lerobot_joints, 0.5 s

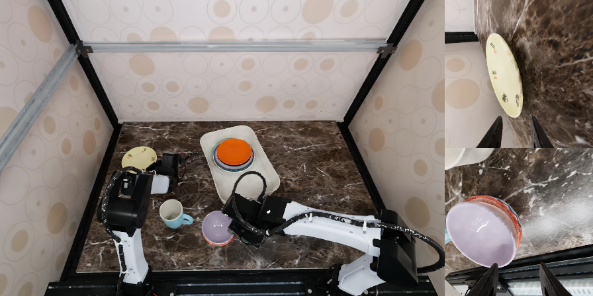R joints 66 91 68 -50 2 95, 152 5 118, 15 26 -95, -49 -82 -30, 44. L joints -9 113 54 11 -42 54, 448 344 44, 60 58 -55, -39 -38 -84, 30. Camera -116 67 894, 62 -2 -78, -2 -100 1
{"right_j1.pos": 66.2, "right_j2.pos": 90.5, "right_j3.pos": 67.9, "right_j4.pos": -50.0, "right_j5.pos": 1.8, "right_j6.pos": 95.2, "right_grip.pos": 48, "left_j1.pos": -9.0, "left_j2.pos": 112.7, "left_j3.pos": 54.2, "left_j4.pos": 11.1, "left_j5.pos": -42.5, "left_j6.pos": 54.1, "left_grip.pos": 32}

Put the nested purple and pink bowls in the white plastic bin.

{"right_j1.pos": 65.8, "right_j2.pos": 97.5, "right_j3.pos": 63.5, "right_j4.pos": -38.7, "right_j5.pos": 1.5, "right_j6.pos": 94.9, "right_grip.pos": 48, "left_j1.pos": -5.7, "left_j2.pos": 118.4, "left_j3.pos": 57.2, "left_j4.pos": 16.0, "left_j5.pos": -40.4, "left_j6.pos": 57.0, "left_grip.pos": 32}
